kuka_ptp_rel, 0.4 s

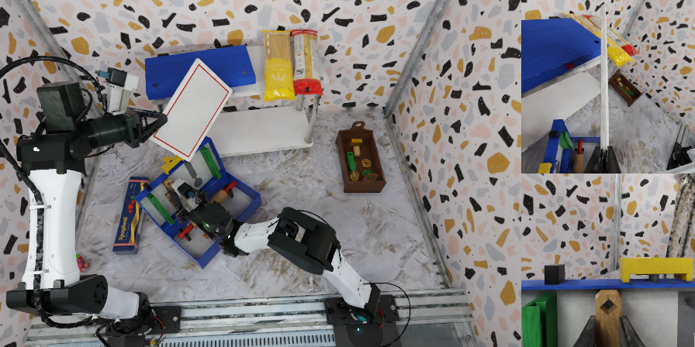R joints 63 129 74 62 17 -1, 323 215 180, 70 71 11, 71 -70 0, 20. L joints 1 86 110 -57 51 3, 350 181 439, 54 -78 -33, -67 -63 39, 5. Camera -121 -12 949, 53 -3 -85, -5 -100 0

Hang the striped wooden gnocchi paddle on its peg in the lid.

R: PTP_REL {A1 -0.02, A2 0.18, A3 0.07, A4 0.28, A5 0.19, A6 -0.22}
R: GRIP(0.0)
L: GRIP(0.0)
